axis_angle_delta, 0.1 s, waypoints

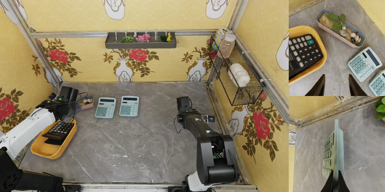R 345 -363 108, 47 -48 -74, -84 0 -54, 8. L 345 287 186, 55 29 -78, 72 -64 27, 41. Camera -149 -120 859, 67 3 -75, 2 -100 -3

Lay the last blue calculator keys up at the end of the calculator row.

right position: 0.8 0.6 1.5; rotation: 0.23 -0.93 0.29 3.4; gripper: 0.0
left position: 0.0 0.0 0.0; rotation: 0.50 -0.06 0.87 0.4
